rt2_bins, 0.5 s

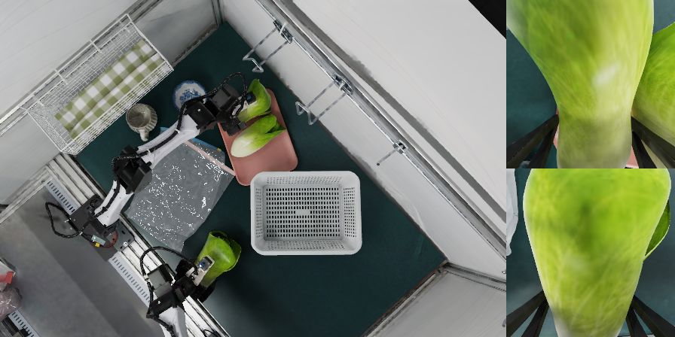R 146 -34 48, 54 -7 -84, 9 -99 14, 93. L 584 291 52, 45 -11 -89, -26 -97 -1, 93. Camera 420 9 1398, 6 8 -100, 74 -67 -1

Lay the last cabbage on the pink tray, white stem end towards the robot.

0 121 128 168 160 129 133 1 94 112 170 131 135 138 1
